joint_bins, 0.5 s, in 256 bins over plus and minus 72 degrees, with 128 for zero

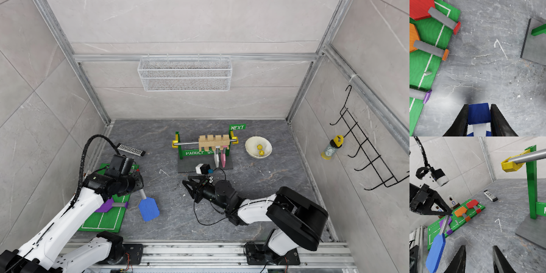R joints 52 87 22 60 -5 21, 239 29 164, 53 84 -11, 76 -53 -37, 32. L joints -18 58 46 -51 -3 -38, 237 239 143, 45 -10 -89, 30 -92 25, 26. Camera -128 -44 890, 64 0 -77, 0 -100 0

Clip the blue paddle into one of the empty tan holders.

128 128 128 128 128 128 85 100 130 120 171 126 165 0
